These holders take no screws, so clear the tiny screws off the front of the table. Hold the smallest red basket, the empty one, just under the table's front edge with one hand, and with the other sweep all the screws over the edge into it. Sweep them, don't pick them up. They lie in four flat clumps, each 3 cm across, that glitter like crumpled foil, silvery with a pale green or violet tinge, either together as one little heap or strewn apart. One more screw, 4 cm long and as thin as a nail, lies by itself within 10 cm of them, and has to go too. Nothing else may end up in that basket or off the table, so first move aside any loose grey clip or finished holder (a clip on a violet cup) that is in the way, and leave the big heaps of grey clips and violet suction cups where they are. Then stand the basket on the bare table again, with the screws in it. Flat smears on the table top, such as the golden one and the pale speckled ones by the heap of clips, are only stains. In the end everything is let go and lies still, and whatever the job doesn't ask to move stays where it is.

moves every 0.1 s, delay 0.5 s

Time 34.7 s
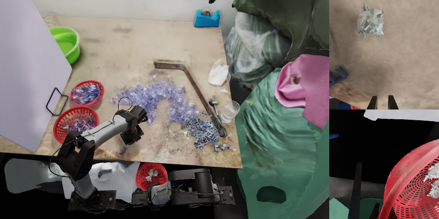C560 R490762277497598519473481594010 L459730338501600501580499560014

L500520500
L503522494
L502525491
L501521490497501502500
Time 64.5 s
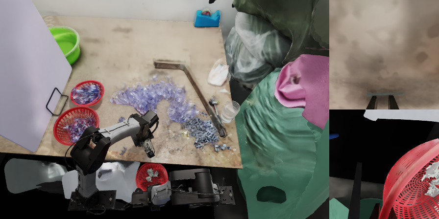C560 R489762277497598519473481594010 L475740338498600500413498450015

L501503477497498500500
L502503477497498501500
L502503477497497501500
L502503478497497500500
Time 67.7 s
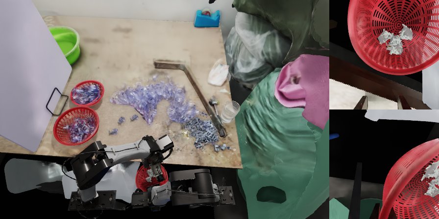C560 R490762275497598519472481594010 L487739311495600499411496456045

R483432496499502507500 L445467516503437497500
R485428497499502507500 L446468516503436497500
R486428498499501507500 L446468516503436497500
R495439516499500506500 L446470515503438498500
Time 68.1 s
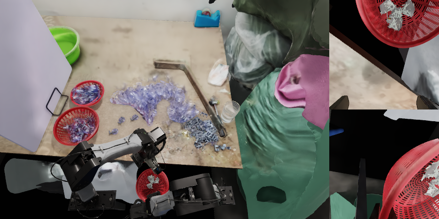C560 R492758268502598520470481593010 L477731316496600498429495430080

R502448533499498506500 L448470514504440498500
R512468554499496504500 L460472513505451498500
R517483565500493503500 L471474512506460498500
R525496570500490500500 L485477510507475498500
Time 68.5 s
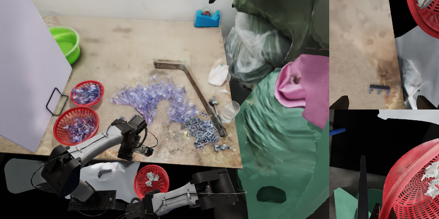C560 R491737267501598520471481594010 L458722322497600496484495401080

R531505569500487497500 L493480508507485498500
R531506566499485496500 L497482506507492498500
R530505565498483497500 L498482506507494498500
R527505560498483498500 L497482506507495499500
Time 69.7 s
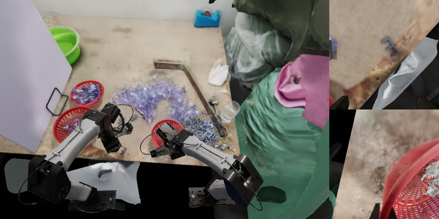C560 R511724325496598521467479592010 L439713327502600498554497416080

R500507496496498501500
R500507496496499501500
R500507496496499501500
R500506496497499501538
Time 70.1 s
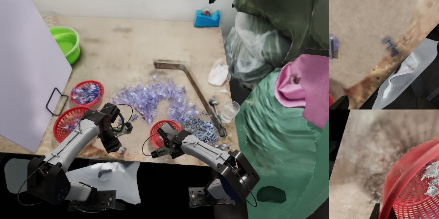C560 R511729326494598520461479590010 L439712327502600498555498416080

R500506496497499500538
R501505497498499500521
R500502498
R502488496
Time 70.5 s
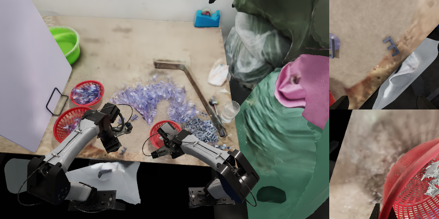C560 R511729326494598519460480590010 L438712327501600499555498417080

R502474495
R502455493501500501512
R495437499505500504512
R491437503507501506518
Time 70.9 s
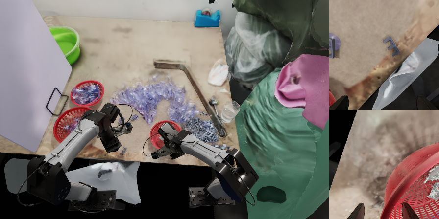C560 R511731325493598517459482590046 L438712327501600499555498417080

R491447503507501506513
R493466502505501504507
R493477503505501504500
R493484503504501503500
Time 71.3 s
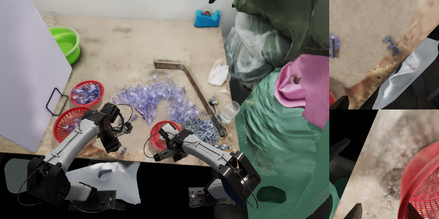C560 R515726321498599511459489590055 L438712327501600499555498417080

R494485503504501503500
R494484503504501503500
R494484503504501503500
R495487503504501503500
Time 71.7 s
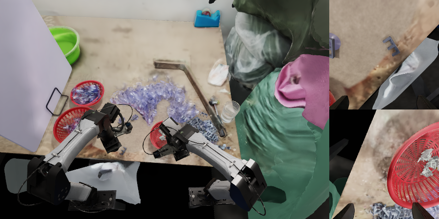C560 R514714321496599514459486590070 L438712327501600499555498417080

R498492502503501502500
R500497501
hold
hold
hold
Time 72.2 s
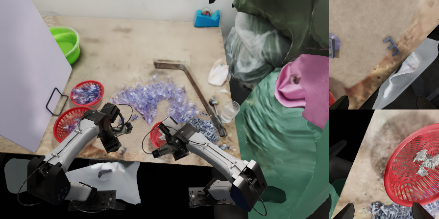C560 R513711321494599516460483590070 L438712327501600499555498417080

hold
hold
hold
hold
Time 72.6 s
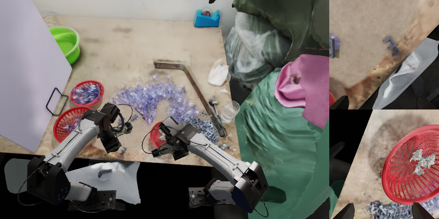C560 R512710321493598517461482590070 L438712327501600499555498417080

hold
hold
hold
hold
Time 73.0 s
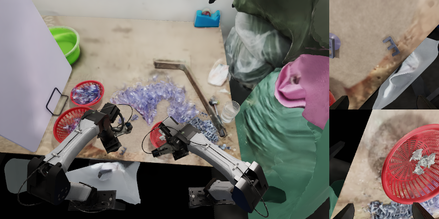C560 R513710321493598517461481590070 L438712327501600499555498417080

hold
hold
hold
hold
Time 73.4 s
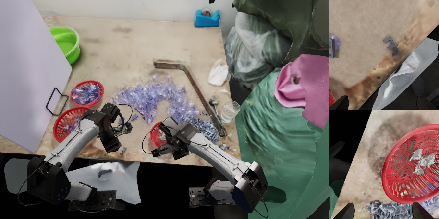C560 R513710321493598517461481590070 L438712327501600498555498417080

done
